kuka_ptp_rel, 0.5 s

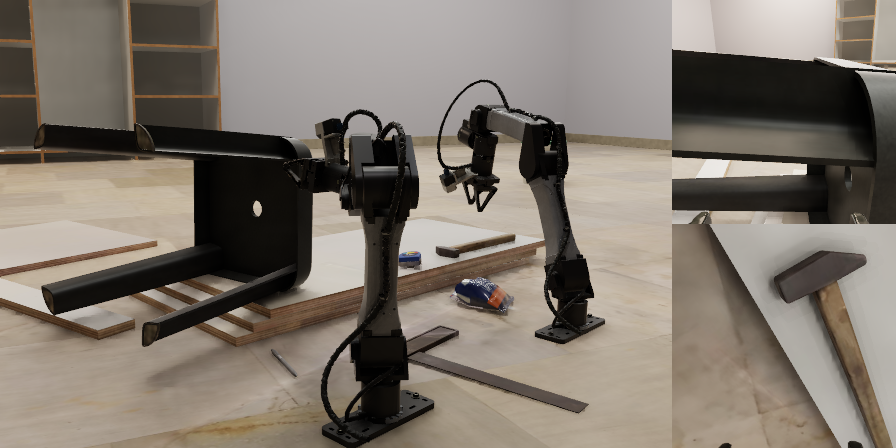R joints -24 114 125 -88 1 -87, 376 -476 221, 19 -9 -98, 87 -44 21, 51. L joints -40 81 55 40 -47 12, 392 141 362, 98 13 16, 14 -99 -4, 61. Camera -674 1051 503, 71 -68 -18, -69 -72 0

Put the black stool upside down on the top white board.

R: GRIP(51.6)
L: PTP_REL {A1 -2.93, A2 3.60, A3 2.89, A4 1.88, A5 -7.53, A6 -54.39}
L: GRIP(62.3)
